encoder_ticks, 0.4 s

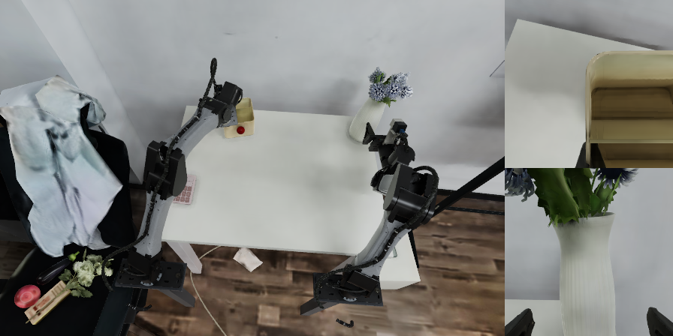R joints -20 119 56 67 -24 3, 529 -435 169, 100 6 6, 6 -100 -3, 93. L joints -23 133 124 -49 -20 -31, 549 141 126, 58 13 -81, 24 -97 2, 3. Camera -161 -5 965, 52 2 -86, 7 -100 2
1818,3402,2681,2813,1776,2084,93,1788,3563,3454,1487,1822,1693,3

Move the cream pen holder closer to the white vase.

1848,3549,2839,2912,1797,2123,93,1718,3614,3516,1459,1751,1586,0
